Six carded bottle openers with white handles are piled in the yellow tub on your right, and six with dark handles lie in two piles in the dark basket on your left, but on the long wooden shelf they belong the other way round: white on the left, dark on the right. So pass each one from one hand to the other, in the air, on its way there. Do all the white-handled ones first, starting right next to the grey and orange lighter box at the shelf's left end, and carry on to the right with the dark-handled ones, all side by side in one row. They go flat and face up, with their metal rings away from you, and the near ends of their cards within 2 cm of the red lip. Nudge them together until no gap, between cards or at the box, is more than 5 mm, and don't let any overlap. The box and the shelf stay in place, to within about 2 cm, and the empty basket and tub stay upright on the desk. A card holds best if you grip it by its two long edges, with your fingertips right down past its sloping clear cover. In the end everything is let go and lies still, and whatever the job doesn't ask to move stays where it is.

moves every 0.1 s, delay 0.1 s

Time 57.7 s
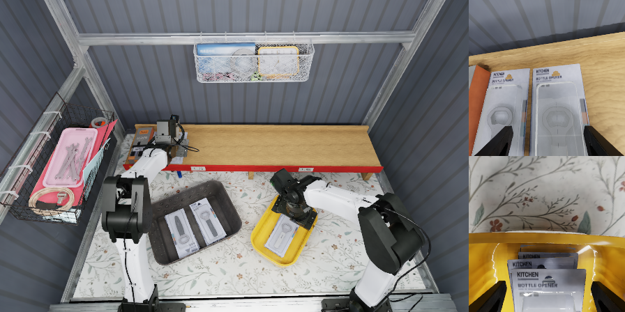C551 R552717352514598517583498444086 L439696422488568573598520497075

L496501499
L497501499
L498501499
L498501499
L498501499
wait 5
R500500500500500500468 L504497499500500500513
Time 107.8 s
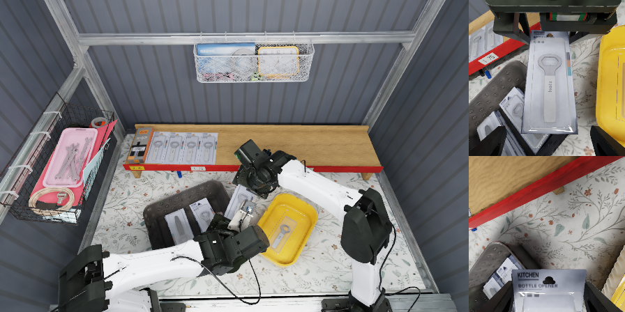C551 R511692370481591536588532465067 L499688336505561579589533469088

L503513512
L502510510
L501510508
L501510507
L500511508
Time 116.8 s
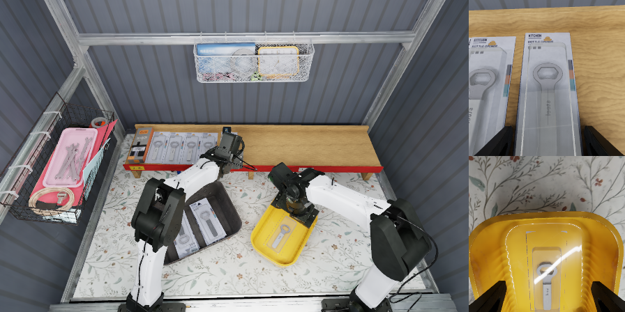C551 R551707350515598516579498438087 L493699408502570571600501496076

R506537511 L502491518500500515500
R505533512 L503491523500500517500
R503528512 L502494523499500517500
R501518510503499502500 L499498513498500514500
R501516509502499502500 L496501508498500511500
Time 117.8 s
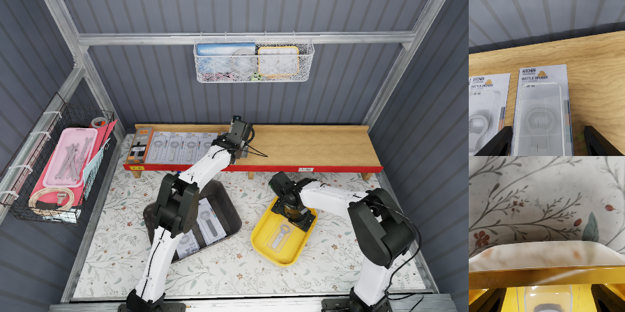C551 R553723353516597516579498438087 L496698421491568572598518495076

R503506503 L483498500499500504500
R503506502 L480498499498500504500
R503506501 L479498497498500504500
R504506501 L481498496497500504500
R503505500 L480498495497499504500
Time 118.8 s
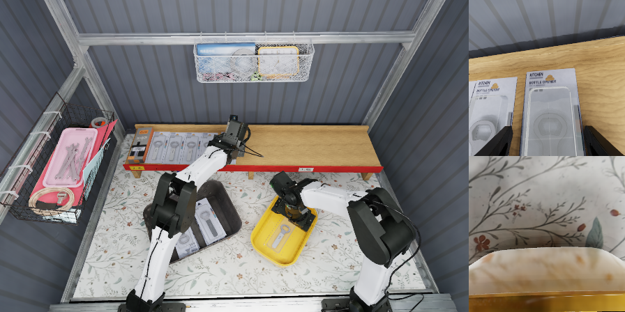C551 R553724354514598517579499439087 L494698423492567574598517495076

R502504498 L483498494496499505500
R502504498 L483498494496499505500
R503504498 L485498494497499504500
R503504498 L489499495497500503500
R502504498 L495499496
R503504498 L499500498
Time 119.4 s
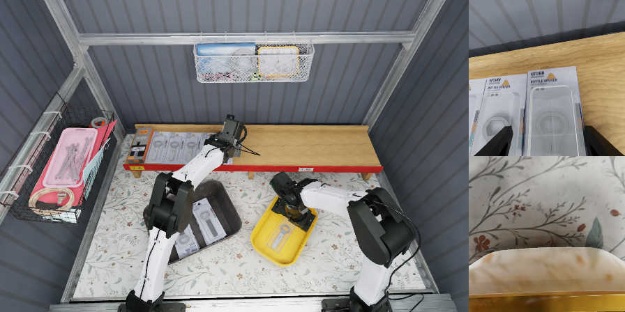C551 R553724354514598517579499439087 L490697422490569572598520495076

R502504498
R503504498
R502504498
R502504498
R502504498
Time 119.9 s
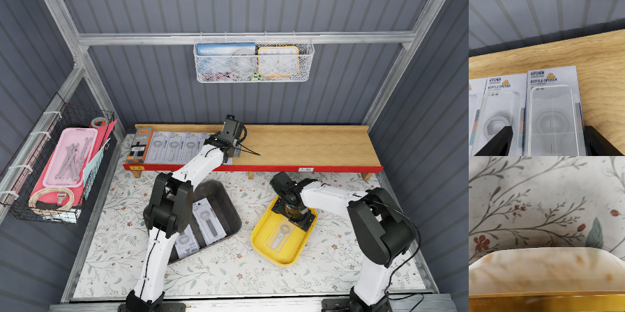C551 R553724354514598517579499439087 L489697422489569572598521495076

R502504498
R503504498499500499467 L505496500500499500513
R503504498499500499467 L510493500500499500513
R502504498499500499482 L513480501501500500507
R502501498499500500488 L519469504502501498500
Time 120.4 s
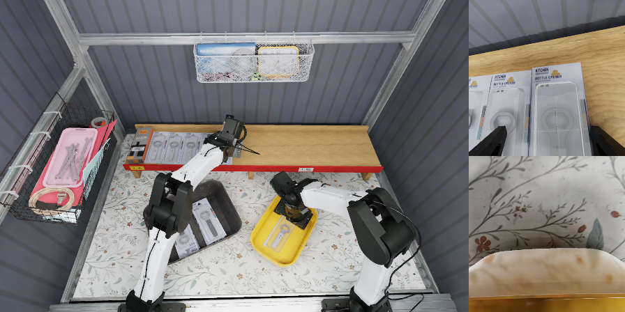C551 R553724354514597517579499439067 L488696420486570570597524495088

R501501498499500500488 L520464504504501497500
R502501498499500500488 L521468500504502497500
R501494498 L521481484502503498500
R501488498 L520485474502504498500
R501476499 L519481464504505497500
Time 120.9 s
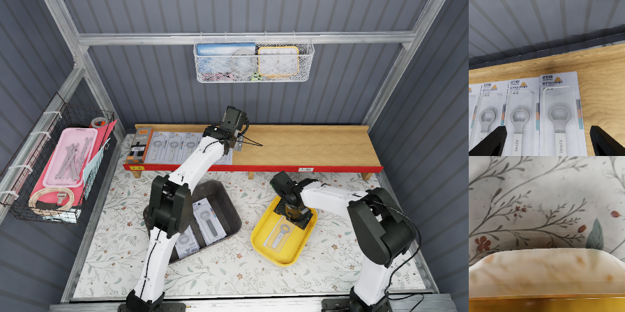C551 R553724354514597517579499439067 L489687418485571569596526494088

R501464499 L519470462508505495500
R500454500 L520464467512504494500
R497447502503500502490 L521467470513504493500
R497445502503500502490 L522475471513504493500
R498447500502499502490 L520481469511505493500
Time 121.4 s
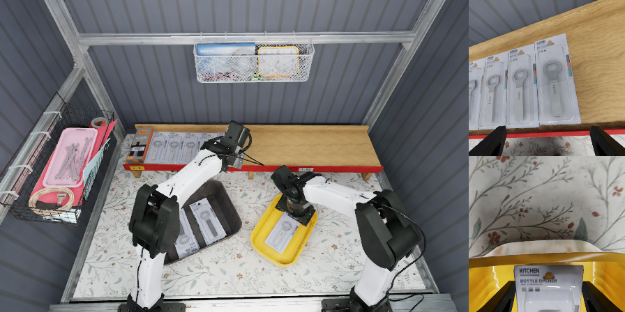C551 R554716354515598515579497439067 L489685398486573567595530487088

R499457498 L520482481511503493500
R498462498502498502490 L520479481511503492500
R496463499503497503490 L520479478512503492500
R493461503504497505490 L519483468510504493500
R492463504505497505490 L520481477510503492500
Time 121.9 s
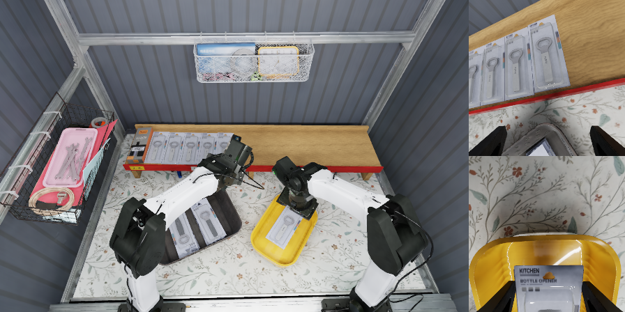C551 R553706355515598516580497440067 L490685383488571569593533482088

R489465506505497506490 L520480479511503491500
R487468507504496506490 L518482476510503491500
R484467510505496506490 L517486467509504492500
R486472508504496506490 L519483477509503492500
R484477510504496506490 L519483477509502492500
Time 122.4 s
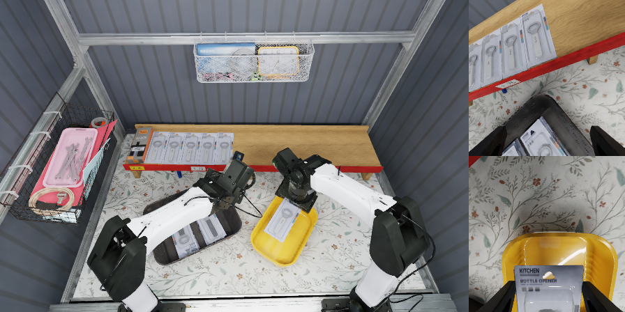C551 R551698358511597520581503442067 L491684368492570571591535476088

R481482511503495506490 L517486474508502492500
R476482515504494506490 L516490464507503493500
R479485514504495506490 L515488473507502492500
R477487512504495506490 L514487473507501492500
R474487512505494507490 L513490471506501493500
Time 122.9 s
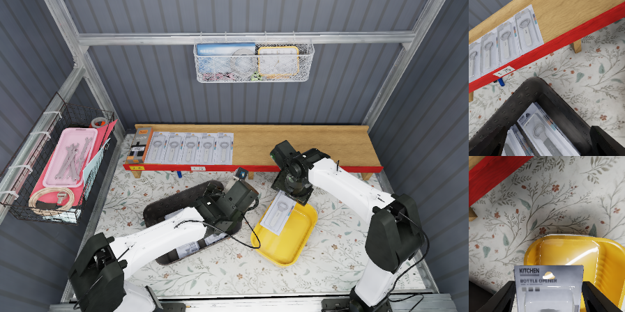C551 R547695362506597523583507445067 L492683355496567574589536472088

R469485515506494508490 L513493461505502494500
R471485513506494507490 L513492470504501493500
R466484513506494508490 L511492471504500493500
R461484512507493509490 L510494468504500494500
R459484512507493509490 L510497466504500494500
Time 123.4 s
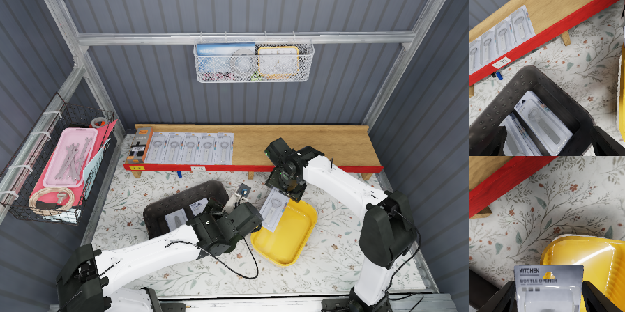C551 R541695366502597525585512449067 L494682341500565576587537469088

R452484509508492510490 L511498469503500494500
R449483508508492511490 L509499476503498493500
R449482507509492511490 L509500481503498493500
R460482507507494510490 L509499487503498493500
R465482506507496509490 L510499494503498493500
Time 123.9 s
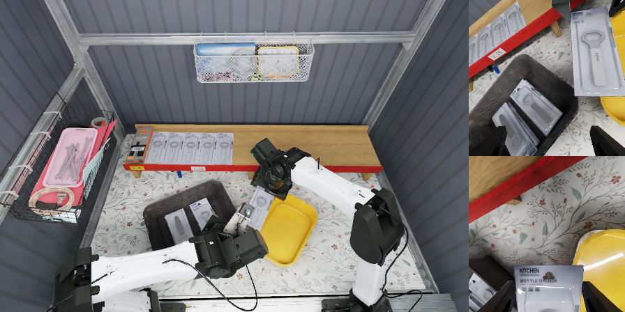C551 R527695368493595530589520458067 L494684330501564577586539466088

R468482506506497509490 L511499499503498492500
R467482504506497508490 L512501500502499493500
R469483503505497508490 L514501501502500492500
R472483503505498508490 L516500501502500492500
R476483503505498507490 L516499501502500492500
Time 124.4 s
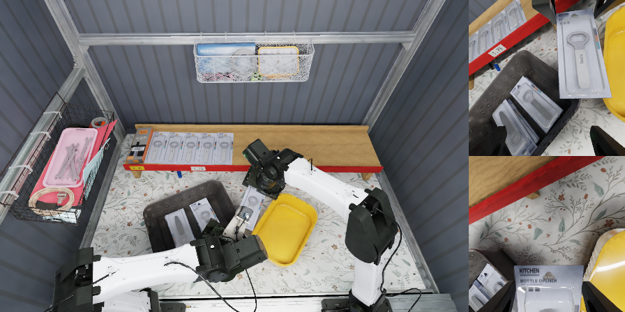C551 R520694369489594532589524462067 L494686329500564577586540467088

R476483503505499507490 L517499504502500492500
R475483503505499507490 L517501506502500493500
R475483503505499507490 L517502508502501493500
R477483503504499507490 L516503508502501494500
R480483504504499507490 L515502506502501494500
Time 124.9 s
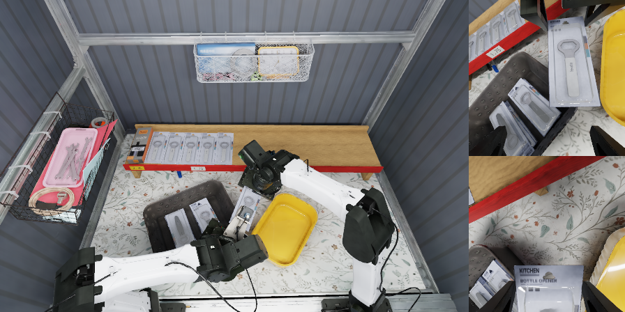C551 R517694368487594533590526464067 L494686330501563578586539468088

R483483504504499506490 L516500504501501494500
R484484503504499506490 L516499503501501494500
R484484502504499506490 L515499503501500494500
R484484502504500506490 L515499502501500493500
R486486502503500506490 L514499502501500494500
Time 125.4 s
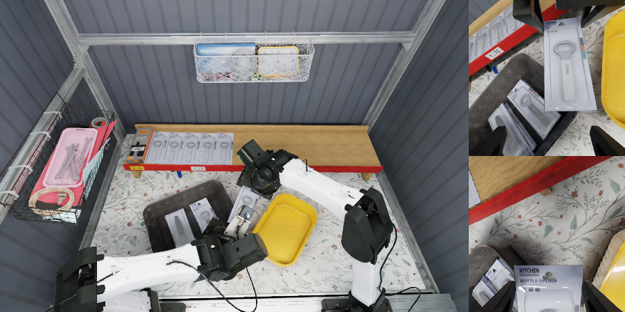C551 R515693369485593534589527464067 L495687331502562578586539467088

R491489502502500504490 L511497501500500494500
R497494501 L508497500500500496500
R500497500 L506497499500500497500
L504497499
L502498500
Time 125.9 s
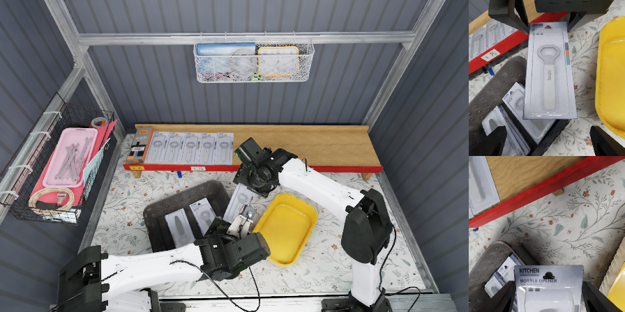C551 R512690369481591536588532465067 L498687331504562579588536468088

hold
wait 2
L501502504
L502504509
L503508515500500499500
L502511519
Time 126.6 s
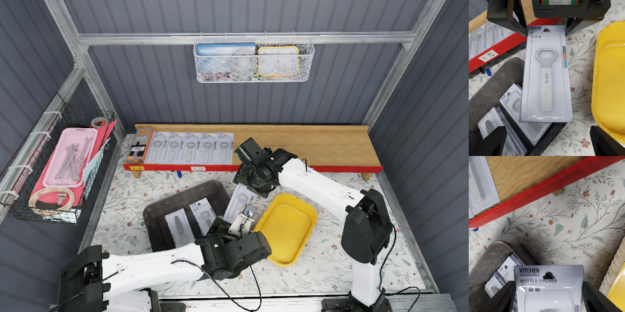C551 R512690369481591536588532465067 L499687332505562579589533468088

L502512519
L501513515
L499514511499502503500
L498513509499502503500
L497512508499502503500
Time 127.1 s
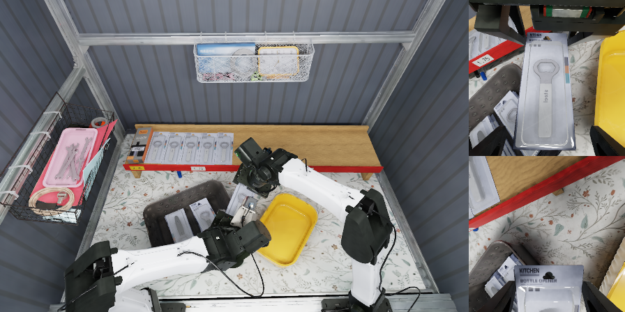C551 R512690369481591536588532465067 L501689338506561579590531469088

L497513508499501503500
L496513508499501503500
L496513508499501503500
L495511505499501503500
L495510502500501503500
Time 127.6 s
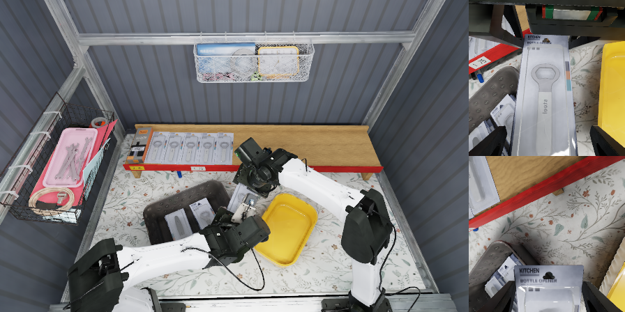C551 R512690369481591536588532465067 L502691342506562579590530469088

L495510500500501504500
L494510500499501504500
L494508500499501504500
L494508500499501504500
L494507500499501503500
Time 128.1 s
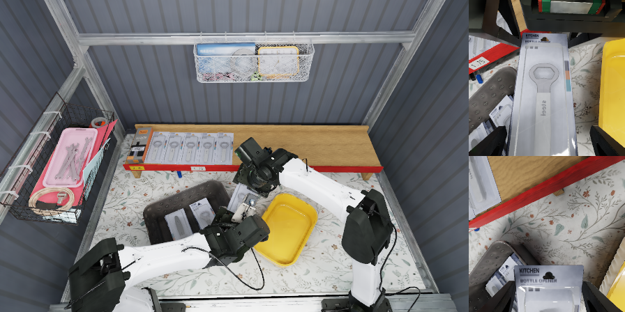C551 R512690369481591536588532465067 L502692342507562579590531468088

L496505501
L498502501
hold
hold
hold
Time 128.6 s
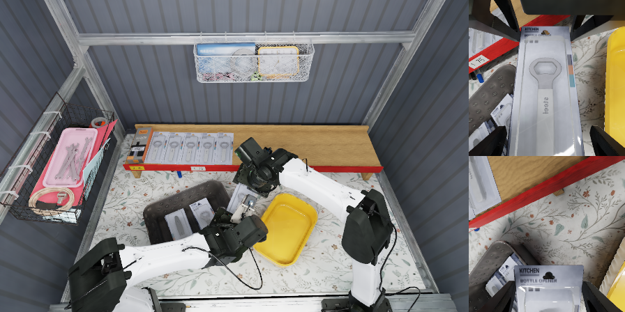C551 R512690369481591536588532465067 L500693342506562578589533467088

hold
L500499500500499500465
L500499500500499500465
L500499500500499500481
L500499499500500500487
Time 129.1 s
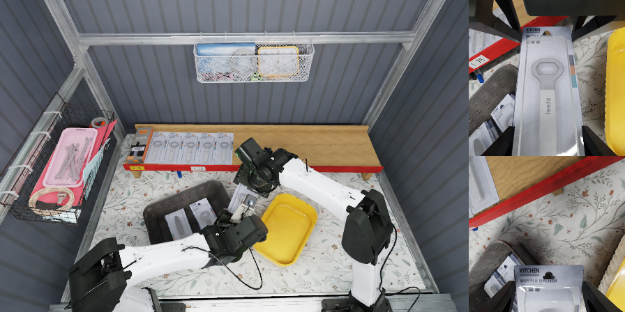C551 R512690369482592536588531465067 L500693342506562578589533467067

L500499500500500500487
L500499500500500500487
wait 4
R500499501500500500521
R500498500500500500521
R502490499500500500516
R505483498 L501499500
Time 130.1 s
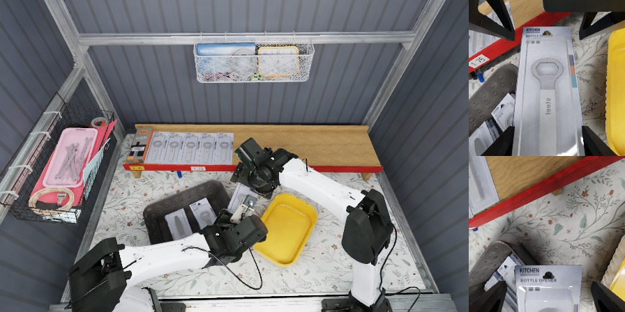C551 R512690369482592536588531465086 L500694342505563578588534467067

R510477499501498500500 L501498504
R513473502503496500500 L501497508501499498490
R523476508505492499500 L500495521500498497490
R534482515506488497500 L501493532500497496490
R532490515505488496500 L503493530500497496490
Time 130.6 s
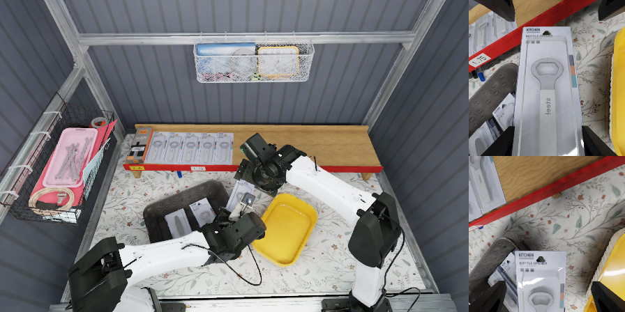C551 R516683369480591537589533468087 L498694345503564577589533469067

R533497515505485495500 L506492533500498495490
R530500515506482494500 L506492536500498494490
R530501516507480495500 L505492541500497493490
R531498519509480495500 L506491543500497492490
R529496520510479496500 L509491543499497492490
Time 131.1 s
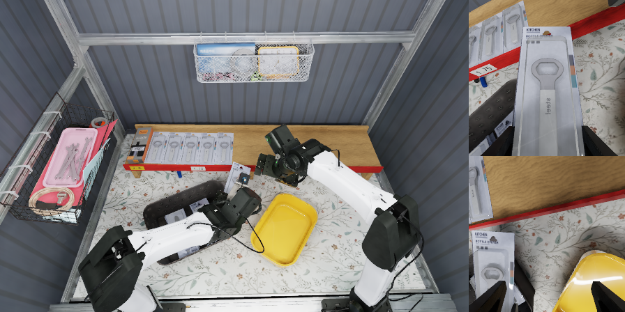C551 R532682375480590539594529482087 L497692359500565576593527476067

R525496518510479496500 L511491542499497492490
R522497515510480496500 L513491544499496492490
R521497512509480496500 L513493542498496492490
R517497510508483497500 L511496535497496494490
R516496506508484497500 L512497535497495493490
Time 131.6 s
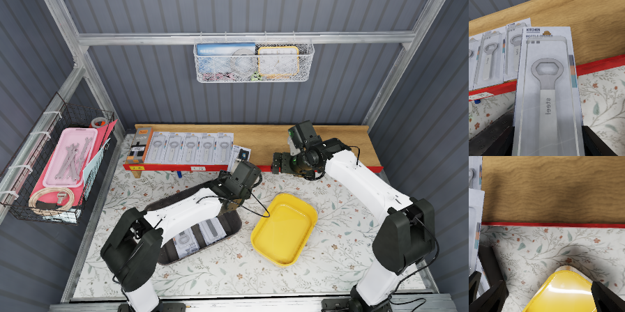C551 R544681379477588542597524502087 L501688377501566575597518483067

R515497502508484497500 L514498535496494493490
R512497500507486498500 L513499530497495494490
R509496496507487498500 L514500531496495494490
R505496492508487498500 L516501531496494494490
R503497491506488499500 L516501528497495494490
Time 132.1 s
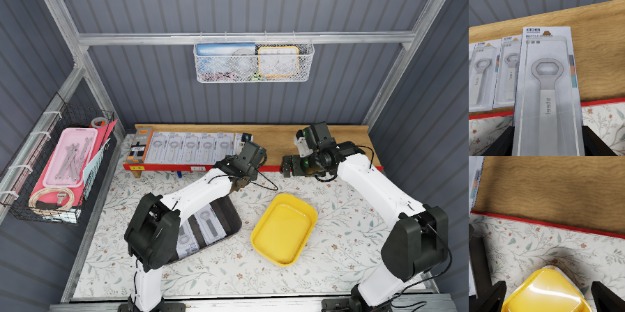C551 R550681378474586544597520516087 L506686390501568573599511489067

R499496484508486498500 L514505528496495495490
R497496478509484497500 L512510527495495495490
R492498468510480496500 L510513528496495496490
R486496465511478496500 L506518522496496496490
R483495472511480496500 L502519513496497498490
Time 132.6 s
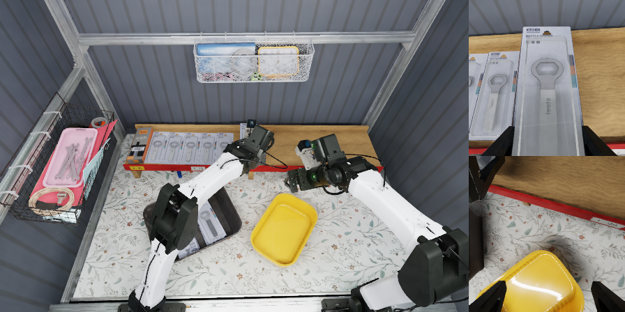C551 R551680367471584546594515532087 L513686403501569572600503495067

R482497472510481496500 L499520508497498498490
R484498474509483496500 L498519506
R486500474509484496500 L497519505
R490499484507489497500 L498518504
R492499489506491497500 L498516504
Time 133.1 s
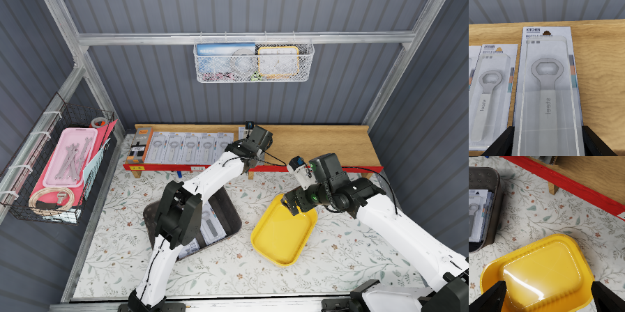C551 R546679353464581546585508552087 L512692405500572569600503497067

R492500491505493497500 L499513505
R492502489505493497500 L499512504
R493501490504493498500 L499510504
R494500494504494498500 L499507504
R494500497504495498500 L500505504
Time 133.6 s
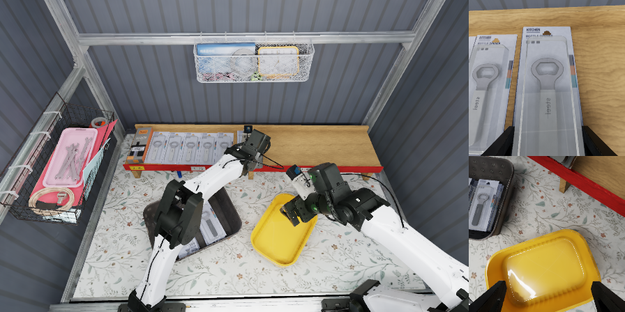C551 R544679347462579547581504559087 L511696405499573569600503498067

R494502496503496498500 L499506504
R495502495503496498500 L498506504
R495501495503496499500 L498507503
R495500497503496499500 L498505503
R495501499502497499500 L499501504502500498490
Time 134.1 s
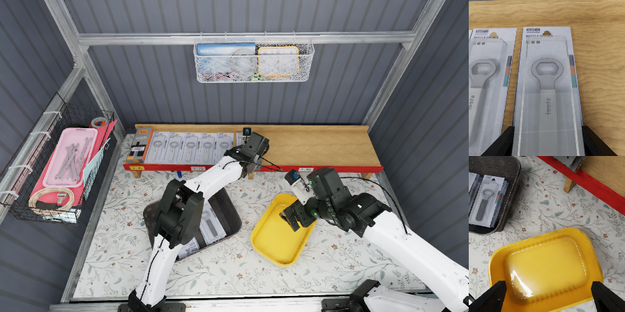C551 R543679344461579547579502562087 L510699405499573569600503498067

R496501502502498499500 L499501503
R496502502 L499501502
R497502503 L499501502
R496501503
R497501503 L499501501
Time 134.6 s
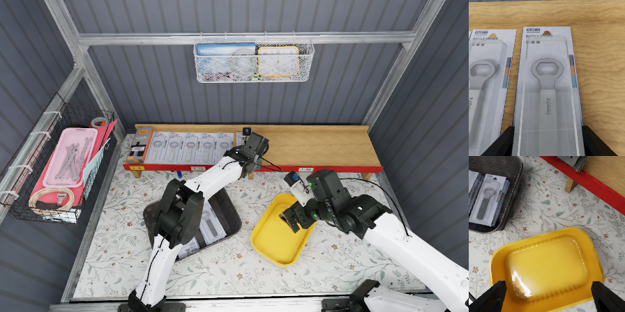C551 R542679343461579548578501562087 L510699406500572569600502498067

R497501503
R498502502
R499502501 L498501499
R499502500 L498501498
L498500498
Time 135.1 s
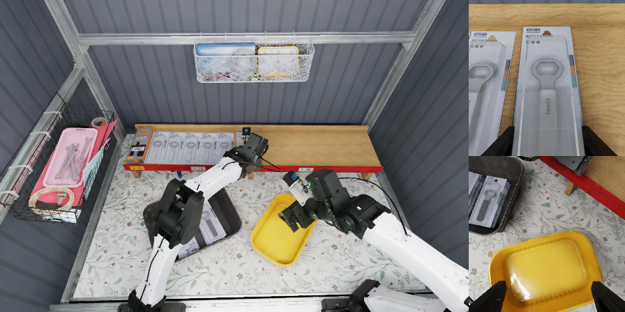C551 R541679344460578548577500563087 L511699407501571570600500499067

L498500498
L498501498
L498501498
L498501498
L498501498
L499501499
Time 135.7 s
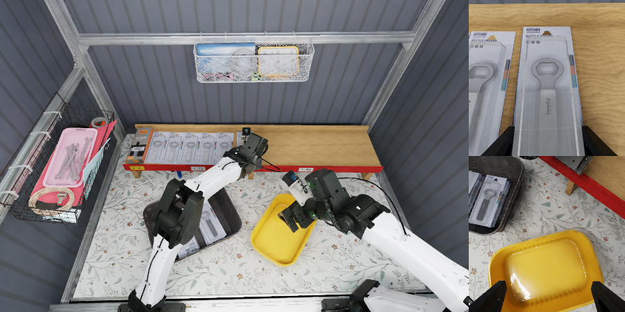C551 R541679344461578548577500563087 L510699406501571570600500498067

L499500499
L499500499500500501514
L499501499500500501508
L500501499500500501506
L502501499
hold
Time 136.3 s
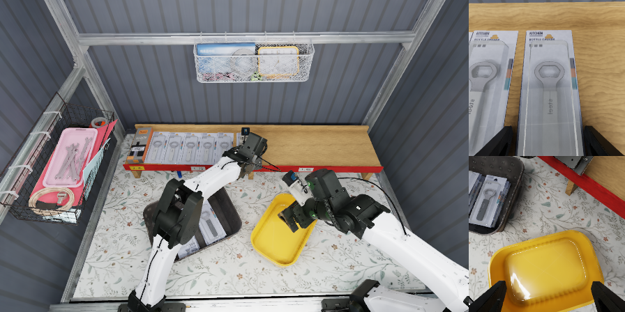C551 R541679344461578548577500563087 L510699406501572570600501498076

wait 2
L502496502500502502500
L502491505500505505500
L503489512501510508500
L506489518502514509500
L508492527503517510500
L508501532502519510500
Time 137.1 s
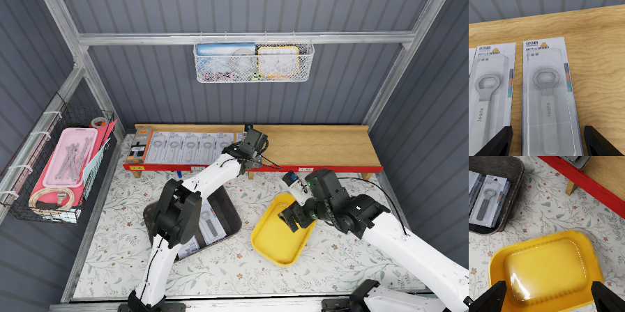C551 R541679344461578548577500563087 L510695408501571570599509489076

L508507532502519510500
L509509529502519509500
L510507523502516506500
L511504519502513503500
L506503514502509501500
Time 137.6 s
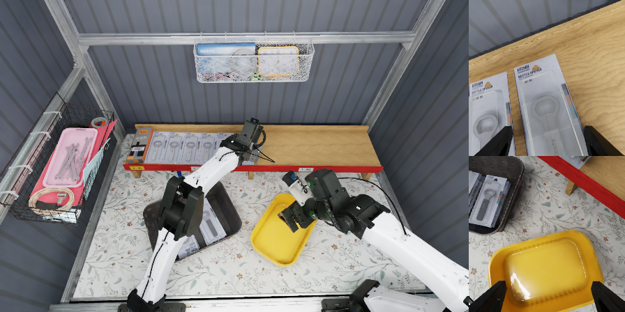C551 R541679344461578548577500563087 L510696416506571570593521471076

L500502512502506499500
L496502510502503498500
L494502509502502497500
L495501508
L491499507
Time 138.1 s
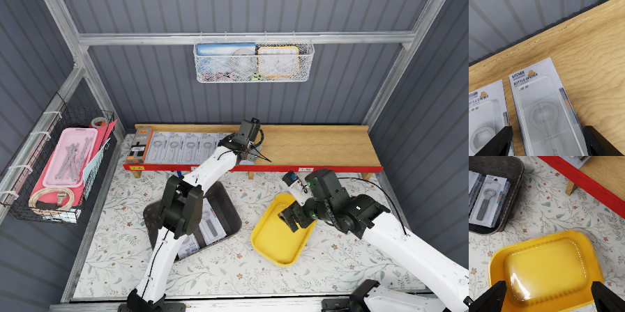C551 R541679344461578548577500563087 L511697418511571570591521465076

L487499506
L487499506
L487499506
L488499506
L490499505
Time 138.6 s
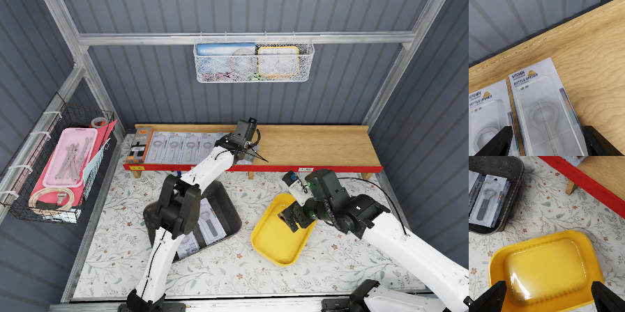C551 R541679344461578548577500563087 L509697419512570570591521464076

L491499504
L492499504
L493499504
L493499504
L493499504
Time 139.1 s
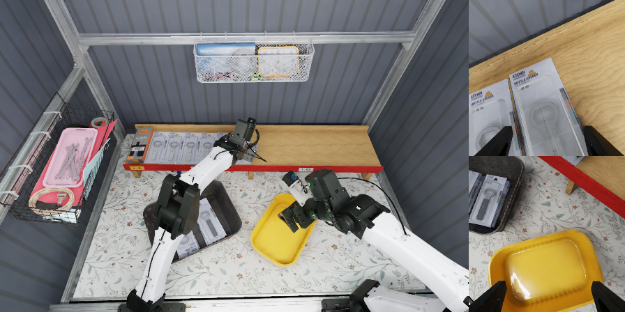C551 R541679344461578548577500563087 L508697419512570570591520464076

L493499504
L495499503
L497499502
L498499502
L498499502
L498499501
L498499501
L498499501
L498499501
L498499501
L498499501
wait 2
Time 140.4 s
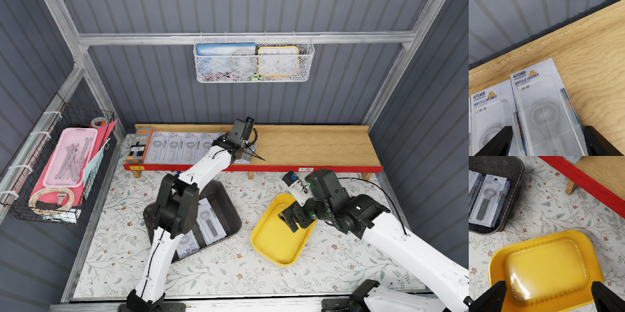C551 R541679344461578548577500563087 L507697420512570570591520464076

hold
hold
L505497500500500501512
L509493500500500501512
L513481500500500500507
L520472500
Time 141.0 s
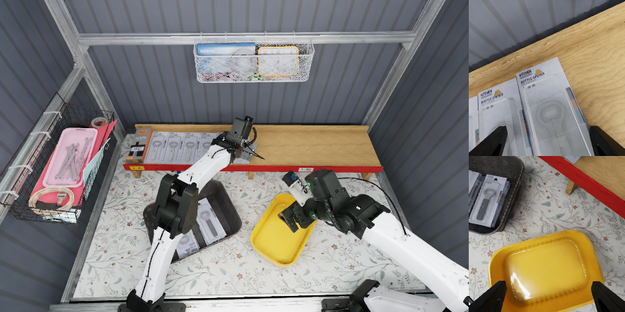C551 R541679344461578548577500563087 L505695420509570571592522466087

L522471498499505499500
L520479493497509500500
L513493480494513503500
L510502470492517505500
L505502459492521505500
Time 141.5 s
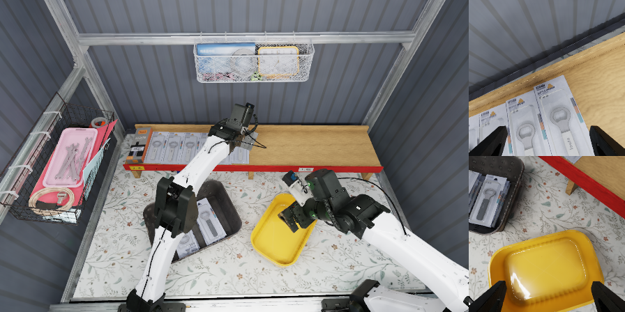C551 R541679344461578548577500563087 L504684420508570571590526464087

L502486456495524503500
L506475468500521499500
L507473472502522499500
L507484469500525500500
L511494474499522500500
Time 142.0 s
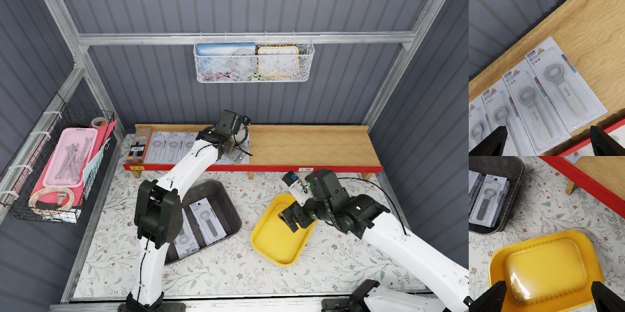C551 R541679344461578548577500563087 L496684405512578561578531445087

L509494473499523500500
L508492471499525501500
L504494462497528502500
L503491461497530502500
L503492460496531503500
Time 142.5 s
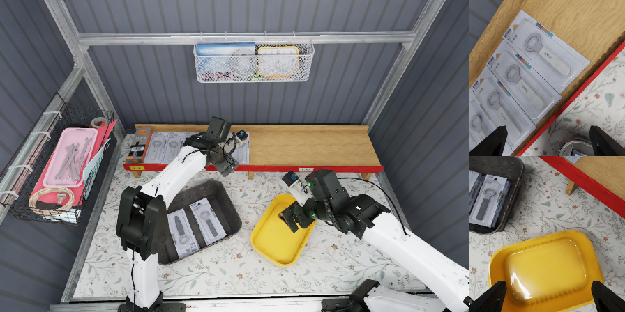C551 R541679344461578548577500563087 L490686393518583552560533427087

L503496459495532503500
L503499458494532504500
L502501456494532504500
L501500456494532504500
L501500456493531504500
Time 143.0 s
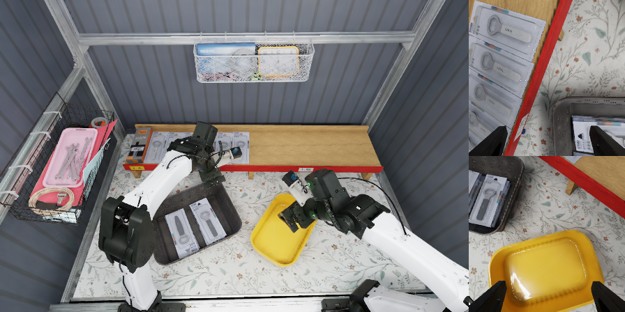C551 R541679344461578548577500563087 L482686380522589540531532411087

L500499457493531504500
L500501456493531504500
L498502454492531504500
L497502453492531504500
L497501453492530504500
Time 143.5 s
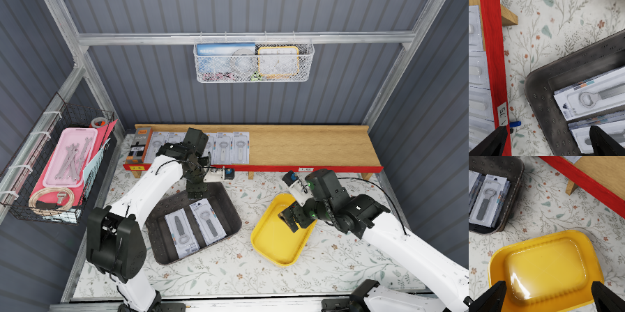C551 R541679344461578548577500563087 L475687366520594526498527404087

L496502452491530504500
L495502451491530504500
L493503451491529504500
L491504450491528504500
L489504450491528505500
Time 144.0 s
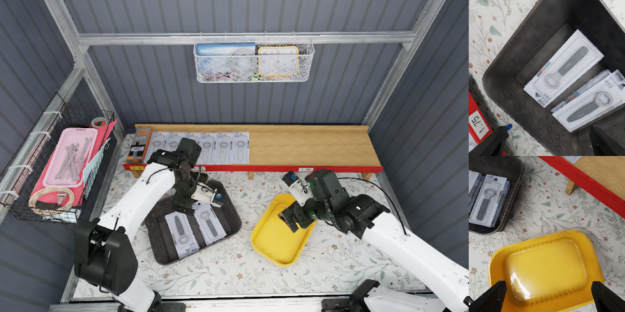C551 R541679344461578548577500563087 L467689351515598512465517408087

L495503463493521503500
L495504465493519502500
L496505467493517502500
L495506466493517502500
L500502474494513500500
